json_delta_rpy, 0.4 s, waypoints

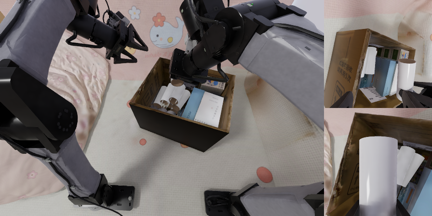R 349 -13 249, 42 30 -86, -1 -94 -34, 38. L 419 118 275, 20 -72 -66, -3 -68 73, 62. Camera 50 19 565, 49 4 -87, 5 -100 -1

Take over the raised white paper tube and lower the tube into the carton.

{"right": {"position": {"x": 11.1, "y": 4.8, "z": -84.2}, "rotation": {"roll": -18.1, "pitch": 0.5, "yaw": -20.8}, "grip": 0.37}, "left": {"position": {"x": -75.3, "y": 119.5, "z": 17.9}, "rotation": {"roll": 30.1, "pitch": -18.1, "yaw": 1.7}, "grip": 0.68}}
